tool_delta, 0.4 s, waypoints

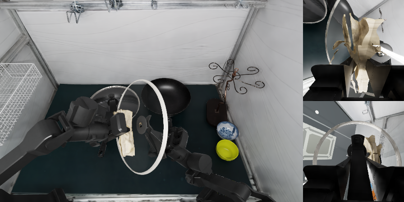R 0 530 302, -77 -58 28, -55 81 17, 26. L -93 539 318, 71 61 37, 68 -73 -10, 20. Camera 890, 0 76 65, 100 0 0

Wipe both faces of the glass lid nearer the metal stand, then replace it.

R498502500499499500474 L498526500496500500480
